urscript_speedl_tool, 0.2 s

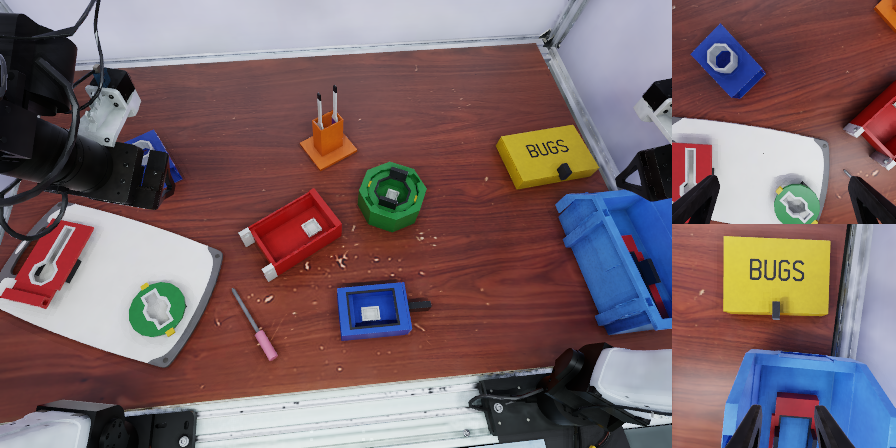R 443 473 311, -6 92 39, 97 -4 23, 36. L -265 430 275, 4 92 38, 99 3 -17, 94. Camera 617, 0 90 44, 100 0 0

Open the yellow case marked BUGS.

speedl(in_tool([0.112, -0.065, 0.144, -0.01, 0.22, -0.07]), a=5) # right
rq_move(176) # right
speedl(in_tool([0.000, 0.000, 0.000, 0.00, 0.00, 0.00]), a=5) # left
rq_move(0) # left
